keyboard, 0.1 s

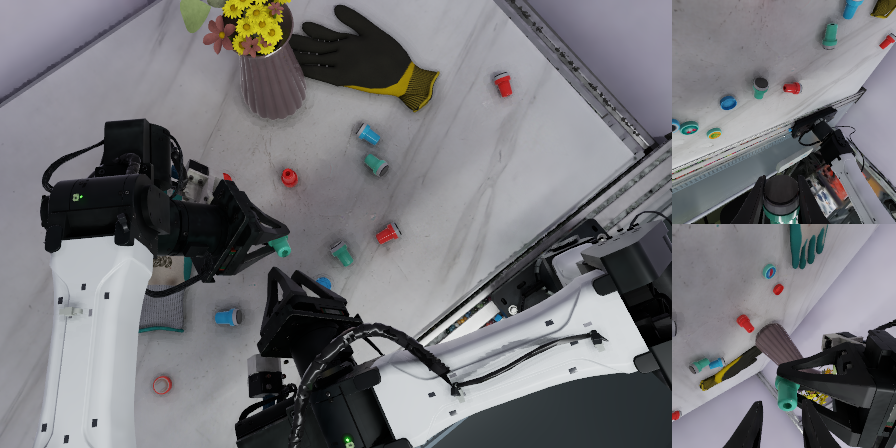R -57 587 38, -39 55 74, -75 -66 9, 30. L -76 603 93, 67 74 5, 54 -54 64, 24. Camera 773, 0 98 18, 100 0 0

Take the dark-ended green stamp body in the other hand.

R> d1 L> x12
